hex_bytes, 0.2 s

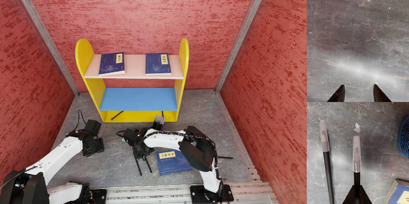R -58 813 327, -4 99 13, 91 -2 41, 7. L -315 779 333, -9 97 22, 93 1 36, 41. Camera 855, 0 75 66, 100 0 0

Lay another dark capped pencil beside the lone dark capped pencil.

7FF8098187FC801806FFF8008008008008008008C4
